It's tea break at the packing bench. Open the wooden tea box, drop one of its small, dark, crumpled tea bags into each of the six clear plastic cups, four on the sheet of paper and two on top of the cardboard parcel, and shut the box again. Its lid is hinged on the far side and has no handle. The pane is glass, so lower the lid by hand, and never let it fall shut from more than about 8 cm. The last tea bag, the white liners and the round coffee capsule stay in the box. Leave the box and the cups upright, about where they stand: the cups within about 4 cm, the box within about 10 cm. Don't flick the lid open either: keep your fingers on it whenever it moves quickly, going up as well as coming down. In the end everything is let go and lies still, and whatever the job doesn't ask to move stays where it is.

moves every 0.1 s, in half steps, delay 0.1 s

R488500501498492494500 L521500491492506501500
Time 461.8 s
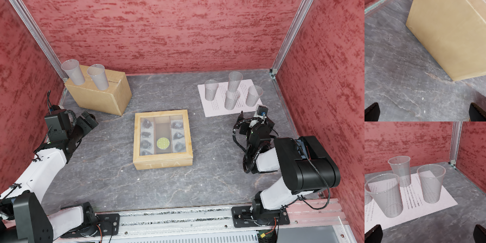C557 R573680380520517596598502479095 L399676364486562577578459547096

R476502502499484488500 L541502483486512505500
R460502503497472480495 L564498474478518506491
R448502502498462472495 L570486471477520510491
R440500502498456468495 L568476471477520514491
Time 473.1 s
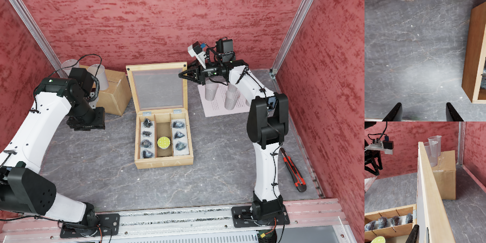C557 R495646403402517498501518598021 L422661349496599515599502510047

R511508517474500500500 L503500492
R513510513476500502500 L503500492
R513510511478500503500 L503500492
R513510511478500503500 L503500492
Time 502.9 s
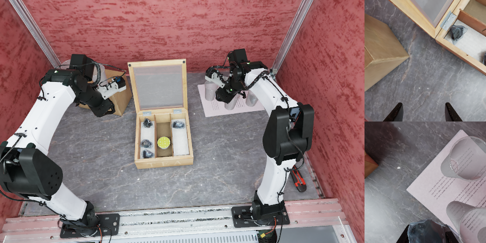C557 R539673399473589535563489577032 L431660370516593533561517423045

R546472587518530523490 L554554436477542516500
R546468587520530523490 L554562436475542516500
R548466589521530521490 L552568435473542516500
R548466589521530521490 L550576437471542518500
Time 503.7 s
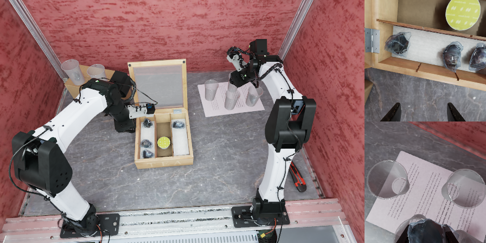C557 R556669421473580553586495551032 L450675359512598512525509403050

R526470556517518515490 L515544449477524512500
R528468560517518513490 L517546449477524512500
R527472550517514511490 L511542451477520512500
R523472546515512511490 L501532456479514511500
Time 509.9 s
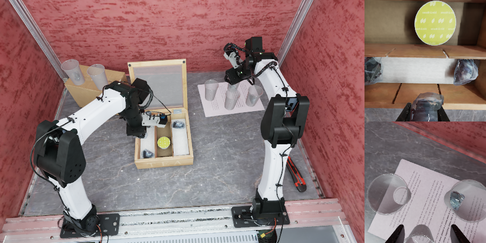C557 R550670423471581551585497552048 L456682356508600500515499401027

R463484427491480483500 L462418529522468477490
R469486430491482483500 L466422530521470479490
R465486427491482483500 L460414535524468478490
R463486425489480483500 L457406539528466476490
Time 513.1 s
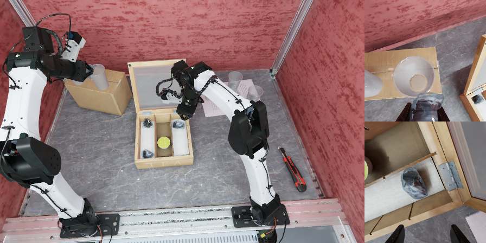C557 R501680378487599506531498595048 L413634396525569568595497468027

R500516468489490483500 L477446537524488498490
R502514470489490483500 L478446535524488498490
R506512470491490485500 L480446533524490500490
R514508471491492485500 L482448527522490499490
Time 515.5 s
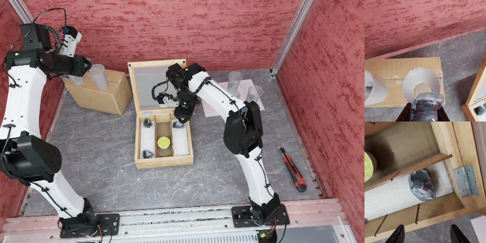C557 R499682375492600503527500596048 L411631399523565572596497472027

R505504492 L489468513514496503490
R502504494 L489468513514496503490
R502504496 L489468513514496503490
R490516499 L492476530514496503490
R478530503 L497484546514496503490
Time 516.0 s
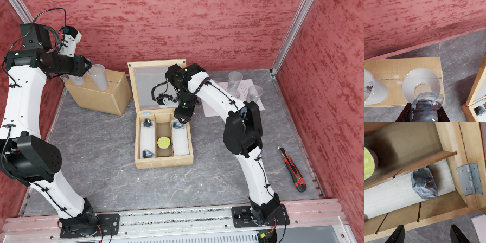C557 R500682375493600502526500597048 L411631400523565572596497472027

R468552506 L504500566512496501490
R461566509 L505518575510494501490
R469572512 L508524559510496501490
R479574513 L506520536510496501490
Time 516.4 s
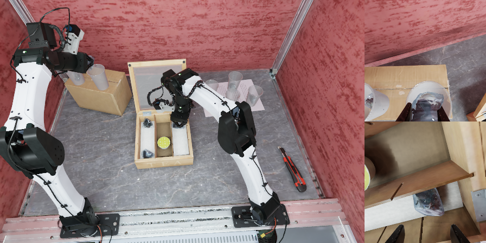C557 R495691375495600499523502597048 L411636409522565573596497473027

R489564509504506502500 L501500520512496501518
R494554506 L497490512510496503518
R491534507504504502495 L499476508512498503516
R500520504502504500495 L500476506512498503500
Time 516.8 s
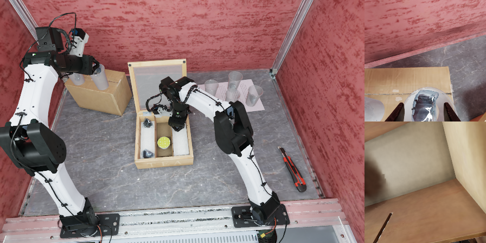C557 R493698376494600501523500597047 L411639410522564573596497474043

R502520502498506500460 L498450494510498501500
R502518500498506500460 L495424482510498501500
R502516498498506500473 L497424482508498501500
R502516498498504498473 L499428460508498501508
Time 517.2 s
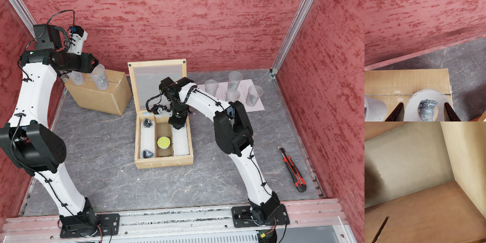C557 R493699376494600502523500597027 L411632410521562576597499474043

R504516498498504498473 L502452438502500500508
R504486498 L504468412498500500516
R506456498 L505462398504500500512
R504456500 L505458420508500501507
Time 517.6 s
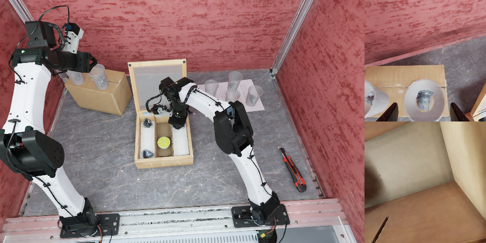C557 R493697376493600502523500597027 L411631401521564574597497475062

R516440499 L508460440510502501509
R532436494496506498490 L507470456510502501509
R541420493496506498490 L505486454506502500505
R532438494496506498490 L502482466508502501500
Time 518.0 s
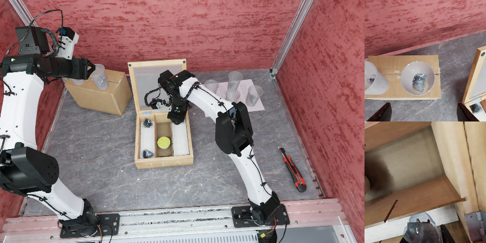C557 R493688377493600503524499597027 L412629392521565573597497475071

R552438500502512506490 L504470468512502503507
R570440503505518512490 L506468466512504503507
R584434506509522519490 L507470460512504503500
R579420519516524525490 L505470454512504503506
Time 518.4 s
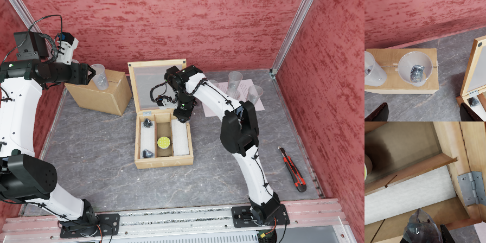C557 R501685376494600501529501596027 L412629388521565573597497476077

R568422527520522529490 L505472452512504501506
R565436524520520529490 L505474454512504501508
R565446522518520527490 L507474458512504503505
R564450526518520527490 L507476462510504503506
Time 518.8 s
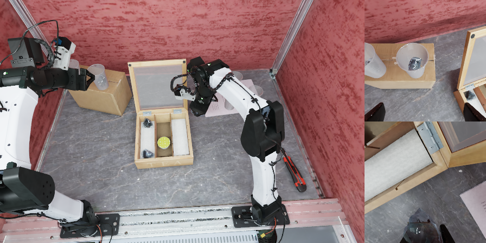C557 R515676378485599509541498591027 L413628382521564574597497476086

R564446530520518527490 L506476464510504503500
R564448536520518527490 L506480466510502503505
R564450538520518527490 L506484466508502501500
R561454542520516527490 L504484470508502501500
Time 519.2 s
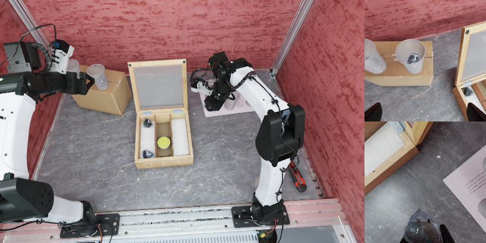C557 R529671384477596518554497584026 L413628377521563575597498475093

R561458542520516527490 L504482474508502501500
R559460548520514527490 L503484478508504501500
R557462552522514528490 L505486484506504500500
R554464556522514526490 L505486488506504502500
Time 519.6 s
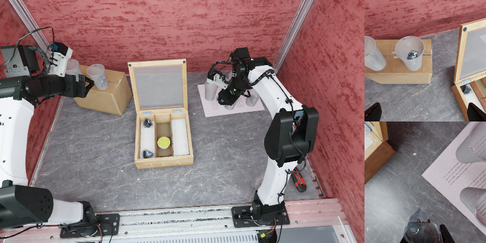C557 R540669389472593525562498578026 L413627375521563575597498476093

R552466558522514526490 L505486488506504502500
R529472542519508521490 L505488488506504502500
R525476544517508519490 L505486488506502500500
R523480544517506519490 L505488488506502500500
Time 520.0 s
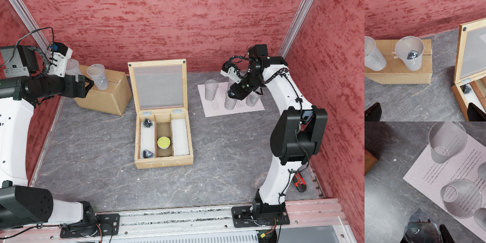C557 R550666396467588534569498572026 L413627375521563575597498475093

R525482546515508519490 L505486488506502500500
R523484542513508515490 L505486488506502500500
R517482539513506513490 L505486490506502500500
R512478537513504513490 L505486490506502500500
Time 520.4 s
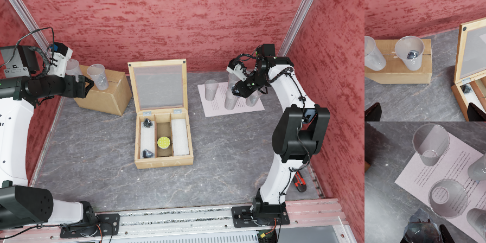C557 R554667400464586537572500569026 L413627375521563575597498475093

R514478535513506513490 L505486490506502500500
R516480533513506513490 L505486490506502500500
R514482531511506513490 L505486490506502500500
R512482531511506513490 L505486490506502500500
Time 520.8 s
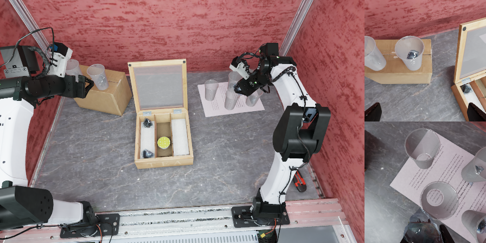C557 R557666403463584540573500568026 L413627374521562575597498475093

R512482531511506513490 L502490494
R510480529511506513490 L502494498
R506478526511504511490
R503480522509504509490
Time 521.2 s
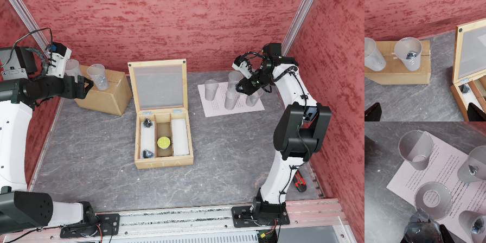C557 R559666404462583542575501567026 L414626373521561576597498475093

R501480520509502509490
R501482518507502509490
R501482518509502509490 L500498504
R501482518507502509490 L498496504
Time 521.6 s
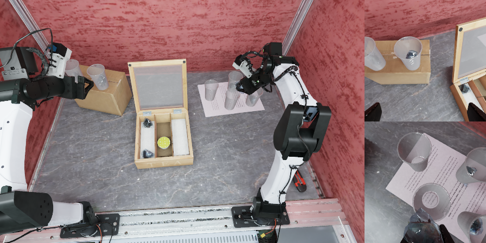C557 R558666405462582542575501567026 L414626373521562576597498475093

R501484516507502509490 L498496502
R501484516507502509490 L498496502
R501484514507502509490 L498496502
R501484514507502509490 L498496502
R501484514507502509490 L498498502
R501484514507502509490 L498496502
R501484514508502507490 L500496502
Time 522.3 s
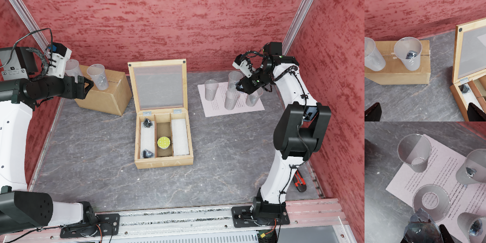C557 R558666405461582542575501567026 L414626373521561576597498474093

R501486512506502506490 L500498502
R499488510506502504490
R499490508
R499492508
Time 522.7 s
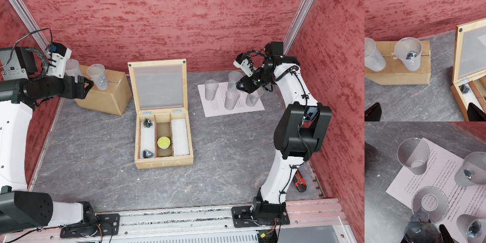C557 R559665406460581544575501566025 L414626373521561576597498474093

R500492506
R500494504
R500494504
R500494504
R500494504
R500494504
R500494504
R500494504
R493510512
R487524521
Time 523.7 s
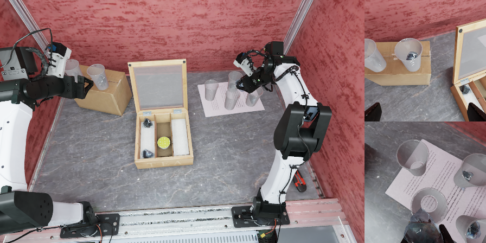C557 R559665407460580545575501566025 L414625373521561577597499474093

R480546529
R474566532
R478568523
R481558515
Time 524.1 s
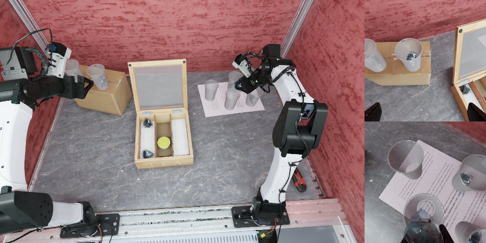C557 R557672411460580545576502565025 L414625373521561577597499474093

R487532509502500500518
R491514507504502498518
R493508508502500498516
R492510501
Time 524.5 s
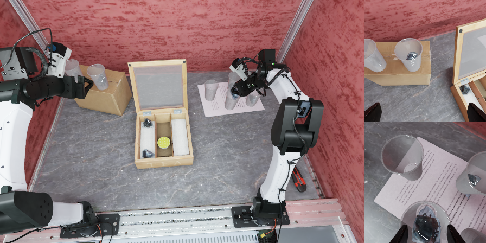C557 R557675412459579545576502565042 L414625373521561577597499474093

R499482490
R503452482
R484444463498494494500
R466440446501488490500
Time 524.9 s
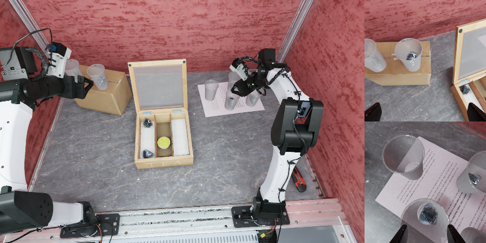C557 R557674411459580544576503565042 L414625373521561577597499474093

R446456432499482486500
R431468425499476482500
R429488425499476480500
R435504427497478480500
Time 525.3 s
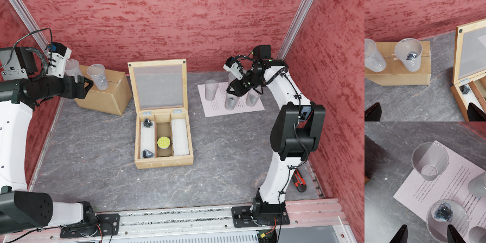C557 R546669403458582540569500573042 L414625373521561577597499474093

R441508430497480478500
R442502434499480478500
R442498436501480478500
R442498434501480478500
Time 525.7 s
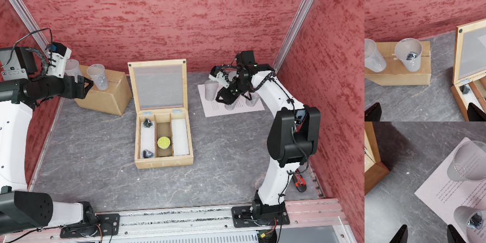C557 R536671394460586533561498579042 L414625373521561577597499474093

R444498434501480480500
R446500434499480480500
R446502434499480478500
R448502434499480478500
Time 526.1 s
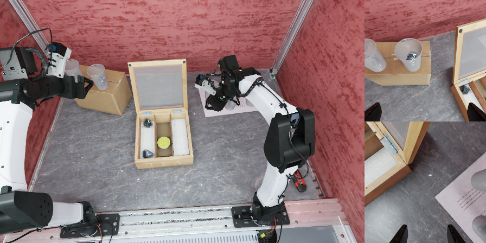C557 R524673386463589527551495586042 L414625373521561577597499474093

R448504432499480478500
R450504433499482480500
R452502435501482480500
R452504435499484480500
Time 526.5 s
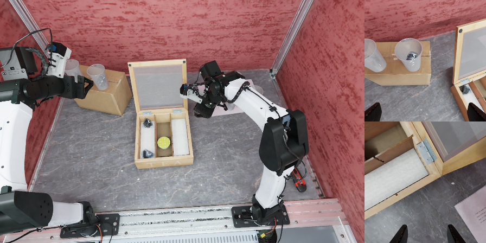C557 R511675376467592521537492593042 L414625373521561577597499474093

R452506435499484478500
R452506437499484478500
R452506443499484478500
R449508448499486480500
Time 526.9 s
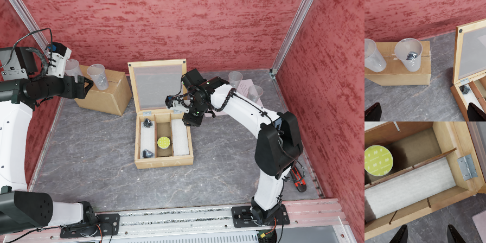C557 R500675366471594517524490596042 L414625373521561577597499474093

R449516448497486478500
R449518446497486478500
R450518444498484476500
R452516445498484476500
